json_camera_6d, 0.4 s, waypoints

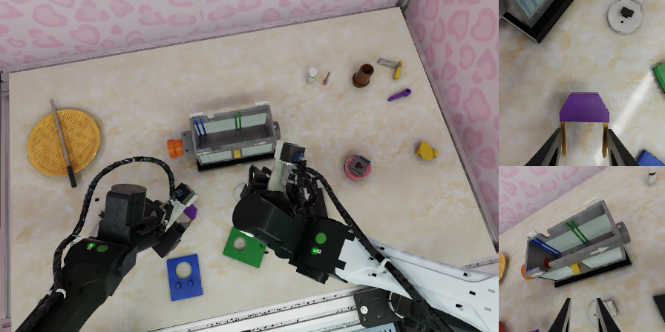R 18 12 639, -25 -59 76, 90 14 40, 24. L -157 119 713, 38 -8 92, 72 66 -23, 42. Camera 767, 0 -28 -96
{"right": {"position": [0.018, 0.012, 0.639], "rotation": [0.347, -0.792, -0.502, 0.904, 0.140, 0.404], "gripper": 0.024}, "left": {"position": [-0.157, 0.119, 0.713], "rotation": [0.586, -0.751, -0.305, 0.718, 0.655, -0.234], "gripper": 0.042}}

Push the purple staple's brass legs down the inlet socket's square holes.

{"right": {"position": [-0.015, 0.047, 0.644], "rotation": [0.458, -0.743, -0.489, 0.814, 0.130, 0.566], "gripper": 0.023}, "left": {"position": [-0.152, 0.112, 0.700], "rotation": [0.632, -0.618, -0.468, 0.581, 0.777, -0.241], "gripper": 0.031}}
